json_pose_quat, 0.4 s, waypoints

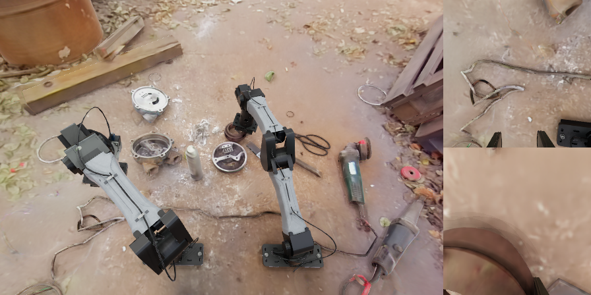R 507 -55 33, 9 2 -100, -31 -95 -5, 29. L 163 369 242, 19 19 -96, 2 -98 -19, 30. Camera -149 48 908, 55 0 -84, 1 -100 1
{"right": {"position": [0.507, -0.055, 0.033], "rotation": [0.017, -0.987, 0.156, -0.043], "gripper": 0.029}, "left": {"position": [0.163, 0.369, 0.242], "rotation": [0.096, -0.991, -0.001, -0.095], "gripper": 0.030}}

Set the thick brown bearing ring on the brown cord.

{"right": {"position": [0.447, -0.051, 0.101], "rotation": [0.023, -0.986, 0.160, -0.047], "gripper": 0.000}, "left": {"position": [0.163, 0.369, 0.241], "rotation": [0.095, -0.991, -0.001, -0.094]}}
